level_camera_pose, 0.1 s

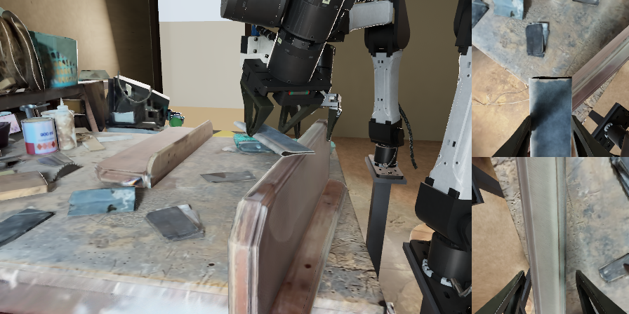R 171 180 772, -7 97 -22, -92 2 40, 65. L 46 105 496, -23 88 41, 89 3 45, 51. Camera 354, 0 29 96, 100 0 0
R543545443493597478408502540065 L511526374477588541589503545051

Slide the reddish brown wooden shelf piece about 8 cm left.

R541545441491597478408500540066 L512526374477588541589503545040
